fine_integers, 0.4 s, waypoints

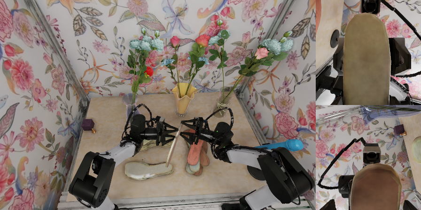R 335 -49 212, 41 91 -1, -24 10 -97, 72. L 303 -7 218, -1 -100 -9, 23 -9 97, 51. Camera -80 79 883, 65 -2 -76, -5 -100 -2
33544,-4945,21242,-14875,5276,-1222,7202,30340,-693,21823,16582,1864,-1776,5111

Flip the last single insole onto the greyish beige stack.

31912,-11525,22487,-16581,5499,-4361,7178,28114,2381,20401,18277,-271,1463,3500
